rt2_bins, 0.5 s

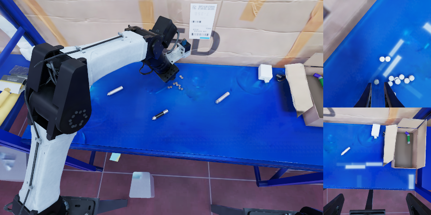R 274 -357 306, 45 -1 -89, 0 -100 1, 95. L 473 10 30, 26 -32 -91, -78 -63 0, 21. Camera 60 4 556, 46 6 -89, 6 -100 -4

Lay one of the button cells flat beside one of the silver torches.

0 128 128 128 128 128 128 0 129 127 121 128 128 128 202
